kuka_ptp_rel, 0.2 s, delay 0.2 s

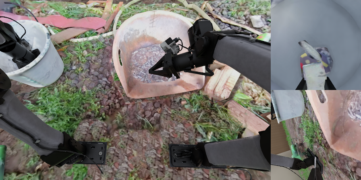R joints 6 96 64 -49 -58 13, 296 -48 181, -1 86 -51, -3 -51 -86, 1. L joints 33 124 93 -50 0 0, 372 480 60, 13 9 -99, 55 -83 -1, 27. Camera 55 4 598, 36 2 -93, 3 -100 -1

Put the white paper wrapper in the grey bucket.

R: PTP_REL {A1 0.00, A2 -0.11, A3 -0.04, A4 0.04, A5 -0.01, A6 0.00}
R: GRIP(0.0)
L: GRIP(0.0)
